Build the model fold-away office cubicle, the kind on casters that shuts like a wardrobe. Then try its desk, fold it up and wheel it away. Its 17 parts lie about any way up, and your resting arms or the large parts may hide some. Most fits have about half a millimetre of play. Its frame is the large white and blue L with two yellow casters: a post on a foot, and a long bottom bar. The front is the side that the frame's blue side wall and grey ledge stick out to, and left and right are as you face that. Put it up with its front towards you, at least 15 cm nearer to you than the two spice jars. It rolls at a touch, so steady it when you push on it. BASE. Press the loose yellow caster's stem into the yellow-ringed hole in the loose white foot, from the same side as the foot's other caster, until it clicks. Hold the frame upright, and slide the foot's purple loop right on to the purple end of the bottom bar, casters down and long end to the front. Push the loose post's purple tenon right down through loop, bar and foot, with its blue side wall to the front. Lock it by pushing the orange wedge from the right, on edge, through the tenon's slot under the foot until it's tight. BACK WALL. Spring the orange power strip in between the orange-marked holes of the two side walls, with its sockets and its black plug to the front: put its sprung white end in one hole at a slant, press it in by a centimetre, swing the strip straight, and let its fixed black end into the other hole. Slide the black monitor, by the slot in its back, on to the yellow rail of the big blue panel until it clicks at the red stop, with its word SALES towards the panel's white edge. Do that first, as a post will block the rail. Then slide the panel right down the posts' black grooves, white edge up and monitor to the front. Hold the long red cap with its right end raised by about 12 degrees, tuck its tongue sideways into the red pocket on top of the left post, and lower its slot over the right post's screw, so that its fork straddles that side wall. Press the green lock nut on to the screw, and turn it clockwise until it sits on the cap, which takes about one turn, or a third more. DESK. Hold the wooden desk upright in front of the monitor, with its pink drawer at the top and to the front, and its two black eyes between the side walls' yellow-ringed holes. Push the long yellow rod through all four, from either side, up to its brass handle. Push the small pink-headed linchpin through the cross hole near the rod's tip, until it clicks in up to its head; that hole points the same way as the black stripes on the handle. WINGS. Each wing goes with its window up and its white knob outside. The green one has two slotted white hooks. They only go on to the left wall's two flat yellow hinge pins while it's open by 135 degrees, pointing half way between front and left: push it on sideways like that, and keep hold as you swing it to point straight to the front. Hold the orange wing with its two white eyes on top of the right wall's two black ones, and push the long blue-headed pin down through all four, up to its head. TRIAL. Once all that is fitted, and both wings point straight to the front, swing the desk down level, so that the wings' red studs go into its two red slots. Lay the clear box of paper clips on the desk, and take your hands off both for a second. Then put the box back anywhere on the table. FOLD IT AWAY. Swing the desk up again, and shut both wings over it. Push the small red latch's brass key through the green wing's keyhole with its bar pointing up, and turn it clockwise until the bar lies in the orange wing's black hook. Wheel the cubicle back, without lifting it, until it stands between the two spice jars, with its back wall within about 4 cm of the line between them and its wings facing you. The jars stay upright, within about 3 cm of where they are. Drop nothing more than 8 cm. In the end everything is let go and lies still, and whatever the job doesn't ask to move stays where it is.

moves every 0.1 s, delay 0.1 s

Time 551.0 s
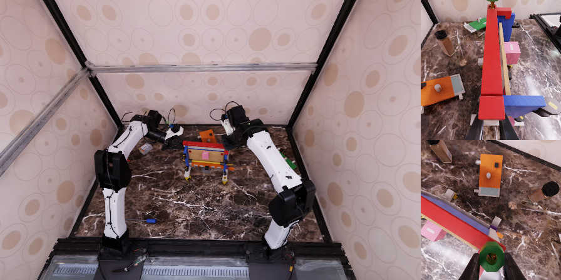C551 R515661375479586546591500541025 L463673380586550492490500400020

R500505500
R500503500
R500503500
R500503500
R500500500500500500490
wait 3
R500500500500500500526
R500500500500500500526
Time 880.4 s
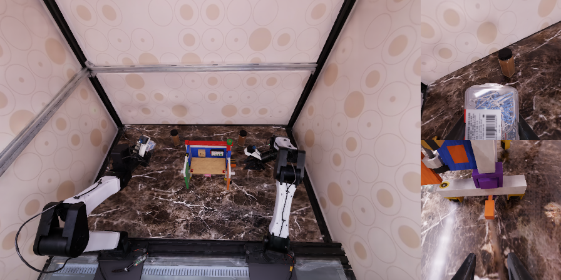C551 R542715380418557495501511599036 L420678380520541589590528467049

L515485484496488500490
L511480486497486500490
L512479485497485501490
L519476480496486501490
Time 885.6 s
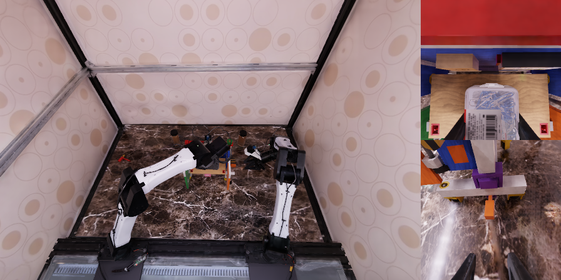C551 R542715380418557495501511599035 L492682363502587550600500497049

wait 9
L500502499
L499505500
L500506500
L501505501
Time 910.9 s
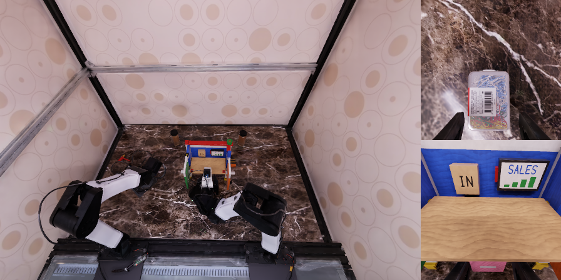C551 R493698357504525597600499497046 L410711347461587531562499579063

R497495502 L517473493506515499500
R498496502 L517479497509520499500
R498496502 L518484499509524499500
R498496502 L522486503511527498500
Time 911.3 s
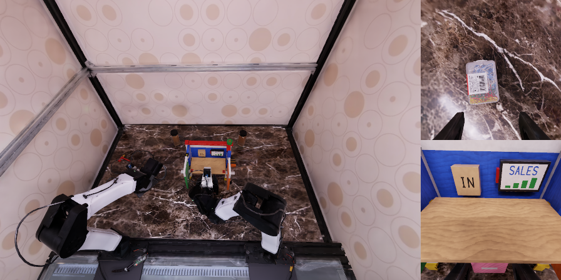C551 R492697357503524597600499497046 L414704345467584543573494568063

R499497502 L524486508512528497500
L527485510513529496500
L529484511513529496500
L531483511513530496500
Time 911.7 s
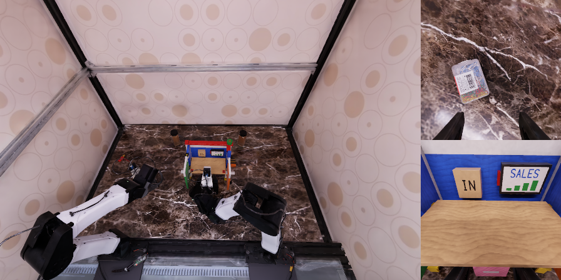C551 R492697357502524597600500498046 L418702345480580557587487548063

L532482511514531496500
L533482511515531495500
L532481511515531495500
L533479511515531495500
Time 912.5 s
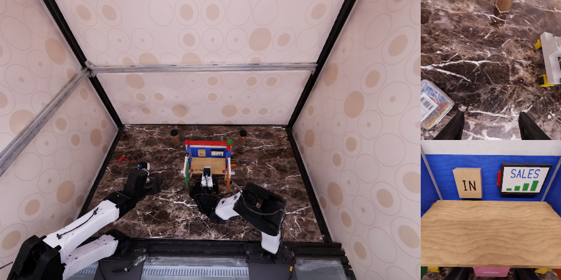C551 R492697357502524597600500498046 L430699347518568571597478496063

L534472509519532494500
L534471507520532494500
L534470506520533494500
L534470506520533494500
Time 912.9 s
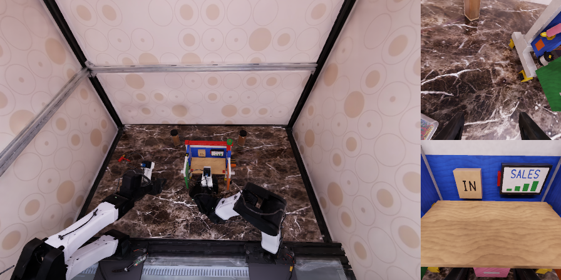C551 R492697357502524597600500498046 L435696349538559571592477470063

L533471504520533495500
L534471502520534494500
L533470501520534494500
L532469501521534494500
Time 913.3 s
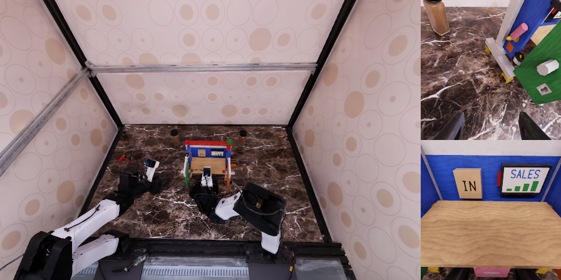C551 R492696357502524597600500498046 L441694350557551564581478445063

L532466502522534494500
L532461503524533493500
L531459504524533493500
L524463501521526493500
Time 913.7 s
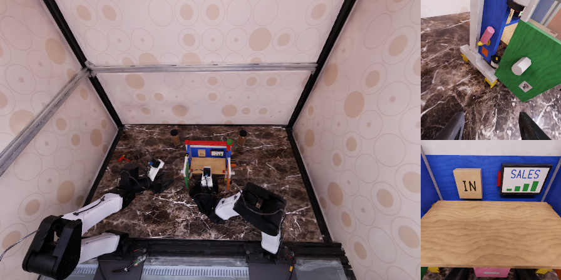C551 R492696357502524597600500498046 L448692350574544551563481424063

L521466500520524493500
L519469499518523494500
L519470500517522494500
L517471500517521494500
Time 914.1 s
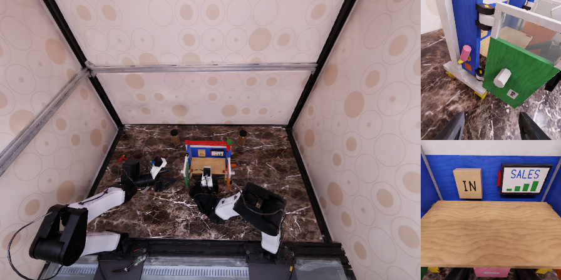C551 R492696357502524597600500498046 L452689351584537541548488413063

L516473498515521494500
L515475498515520494500
L515476498514519494500
L512479495511515495500
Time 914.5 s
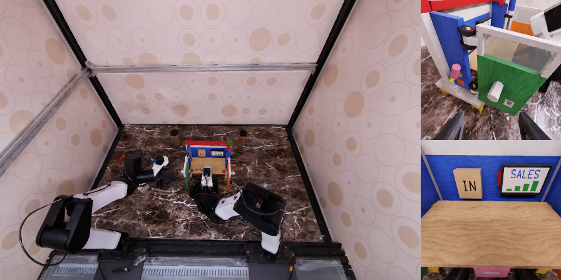C551 R492697357502524597600500498046 L455686352590531531535495406063

L509482495508511496500
L507483495506509496500
L506484496506507496500
L506484496505507496500
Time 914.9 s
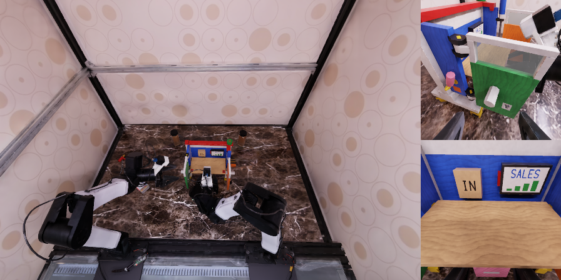C551 R492697357502524597600500498046 L456685351591530528530497405063

L505485497505506496500
L505486498505505497500
L503490498503504498500
L502494499502502499500
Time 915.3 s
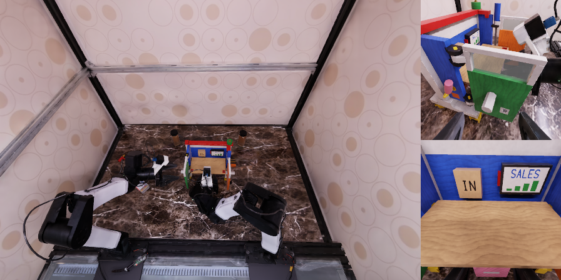C551 R492697357502524597600500498046 L457682351593527525526499403063

L501497499
hold
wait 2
R500500500500500500495
R500500500500500500495
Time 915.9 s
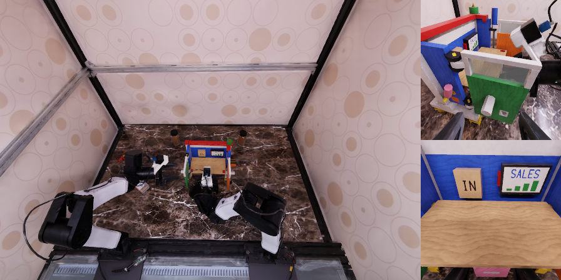C551 R492697357502524597600500498045 L457681351594526524525500403063

R500500500500500500495
R500500500500500500495
R500500500500500500495
R500500500500500500495
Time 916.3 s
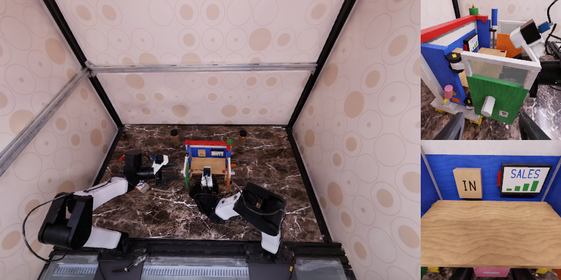C551 R492697357502524597600500498037 L457681351594526524525501403063

R500500500500500500495
R500500500500500500495
R500500500500500500495
R500500500500500500495
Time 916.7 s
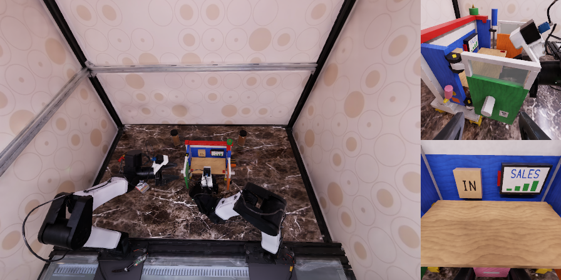C551 R492697357502524597600500498031 L457681351594526524525501403063

R500500500500500500495
R500500500500500500495
R500500500500500500495
R500500500500500500495
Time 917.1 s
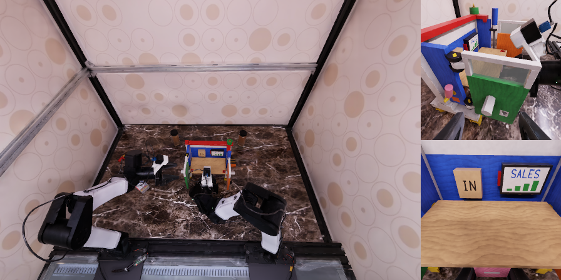C551 R492697357502524597600500498030 L457681351593526525525500403063

R500500500500500500509
hold
hold
hold
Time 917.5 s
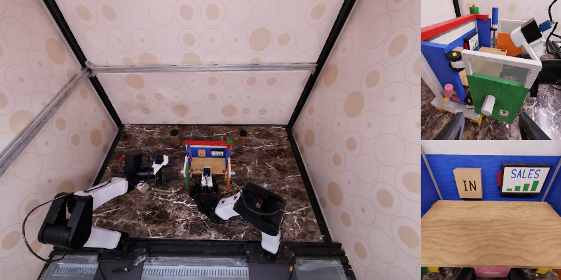C551 R492697357502524597600500498030 L457681351593526525525500403063

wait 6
R501492499
R501484498
R500477500
R500472502
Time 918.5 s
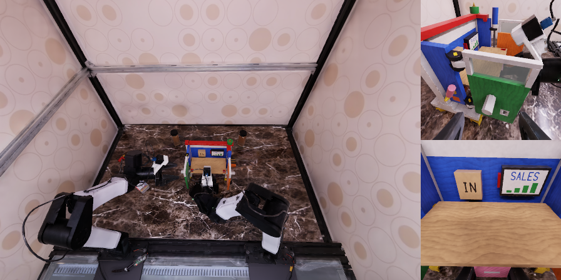C551 R492694357501525597600499499030 L457681351593526525525500403063

R500472505
R500474507
R500475510496501500500
R500477512492501500500
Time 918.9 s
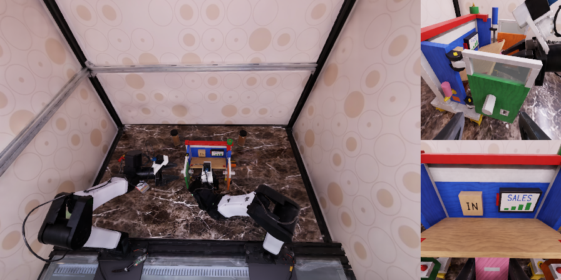C551 R492686359502525597600499498030 L457681351593526525525500403063

R500481512485500501500
R501489510479500500500
R501496507475499500500
R502500505472499501500
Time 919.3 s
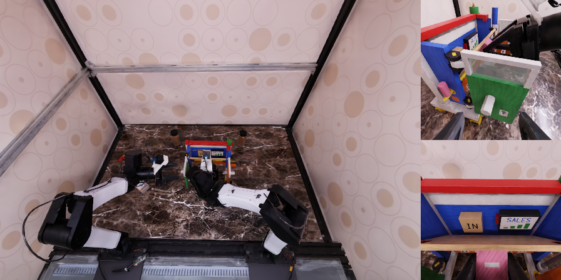C551 R492678364503540592600499497030 L457681351593526525525500403063

R502502504471499501500
R501503505471499501500
R500504506472500501500
R499504505473500501500
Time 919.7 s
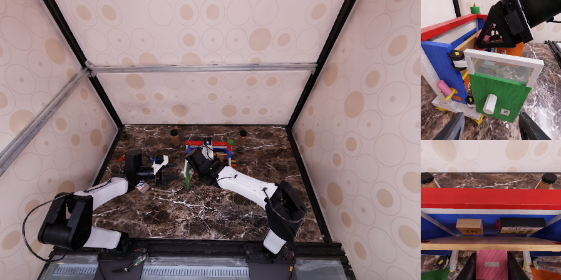C551 R493676368502564577600500498030 L457681351593526525525500403063

R499506501479500501500
R499506499483500501500
R499506499484500501500
R497506501483500500500
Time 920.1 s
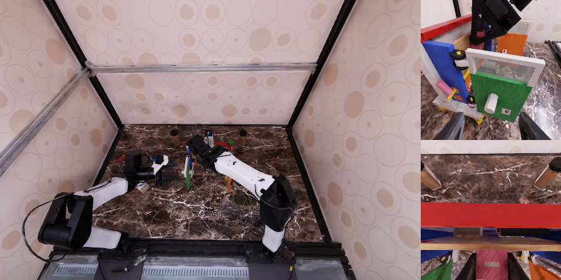C551 R493675370502577564600500497030 L457681351593526525525500403063

R496506502483500501500
R496506502483499501500
R497505502483499501500
R497506501488499500500
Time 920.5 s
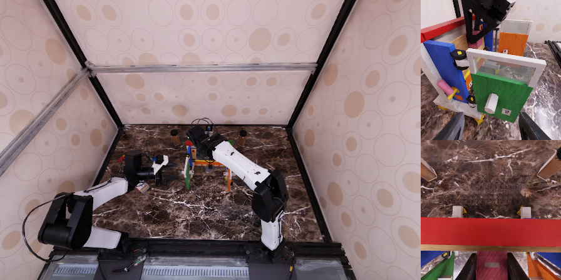C551 R493675372501586551600500497030 L457681351593526525525500403063

R497507500493499500500
R498507498496499500500
R497507499497500500500
R497507499497500500500
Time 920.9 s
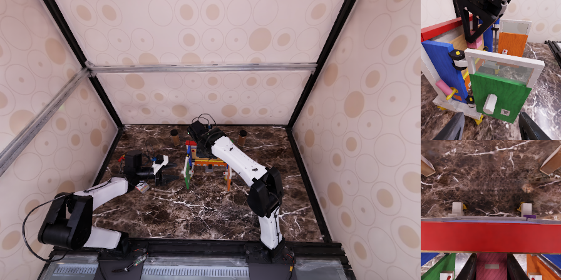C551 R493674373501588548600501497030 L457681351593526525525500403063

R497507499
R497507499
R497506499
R498506499
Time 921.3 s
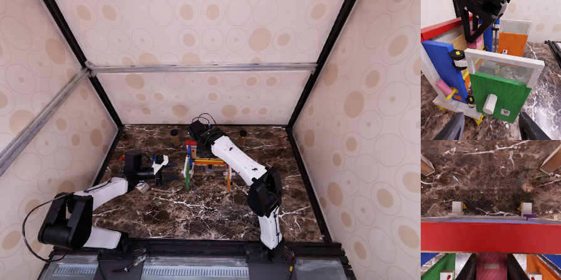C551 R493674372501588547600500497030 L457681351593526525525500403063

R498506499
R498506499
R498506499
R498505499
R499505499
R499505500
R499505500
R499505500
R499505500
R500505500
R500505499
R500505499
R499505499
R500505499
R500504499
R500505499
R500505499
R501502500
R501500500
R501500500
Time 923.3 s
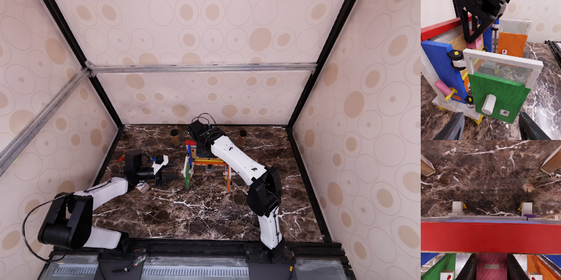C551 R493675373501588547600501497030 L457681351593526525525500403063

hold
R502500498
R502500498
R502500498
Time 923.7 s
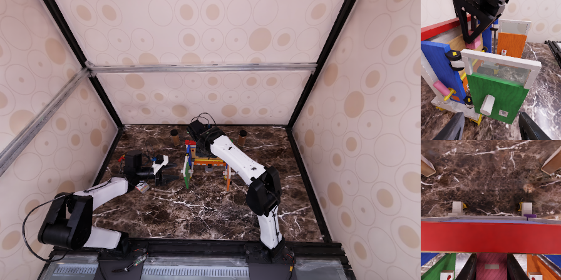C551 R492675373501588547600501497030 L457681351593526525525500403063

R502500498
R502500498
R502500498
R502500498
R502500498
R502500498
R502500499
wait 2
R501499500501500500517
R501499500501500500517
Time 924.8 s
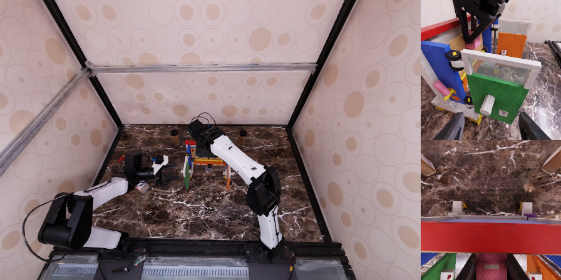C551 R492675372500590544600501498036 L457681351593526525525500403063

R501498502502500500510
R501495504504501500500
R501495504504501500500
R501494504504501500500
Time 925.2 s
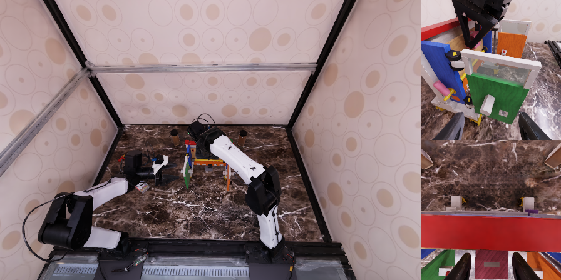C551 R492677371500591543600501498046 L457681351593526525525500403063

R501493504504501500500
R501493504504501500500
R501493503503500500500
R500494501
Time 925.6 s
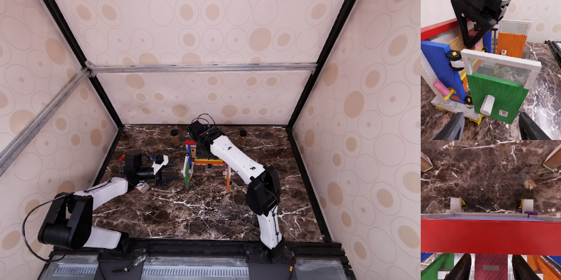C551 R493676373501589545600500497046 L457681351593526525525500403063

R500489497
R500484493
R500476489
R501469487
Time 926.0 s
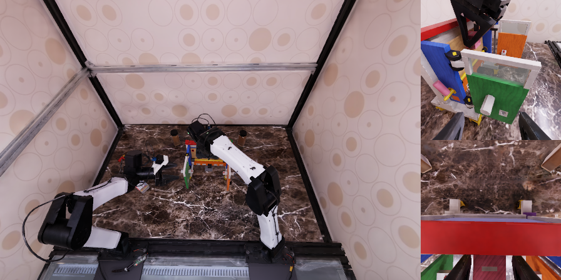C551 R493675372502589545600499497046 L457681351593526525525500403063

R501460482502498502500
R502457477502496503500
R510461476502489505500
R516467478503483507500
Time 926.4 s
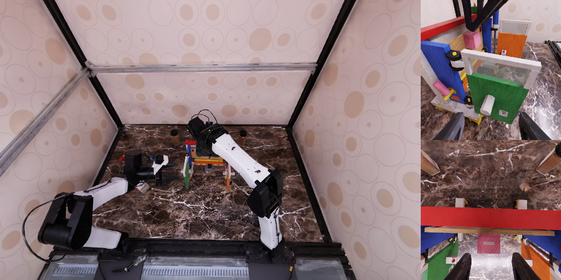C551 R494664368499588548600502500046 L457681351593526525525500403063

R519475480503477508500
R517480485504474509500
R511483490505472510500
R506485490506470510500
